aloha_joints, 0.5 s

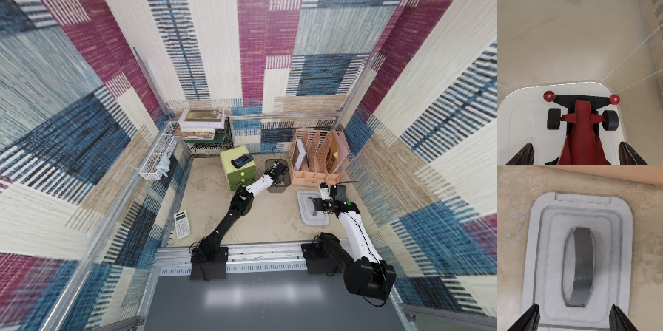R joints -12 51 39 -48 -5 -8, 225 -339 122, 48 -2 -88, -4 -100 0, 53. L joints -46 155 139 -35 -18 -30, 493 -136 42, 62 -23 -75, -21 -97 13, 67. Camera -118 75 925, 63 0 -78, -3 -100 -2
[-0.806, 2.701, 2.431, -0.605, -0.310, -0.529, 0.74, -0.205, 0.892, 0.675, -0.835, -0.088, -0.145, 0.58]

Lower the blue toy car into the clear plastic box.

[-0.804, 2.433, 2.346, -0.614, -0.300, -0.488, 0.74, -0.205, 0.892, 0.675, -0.835, -0.088, -0.145, 0.57]
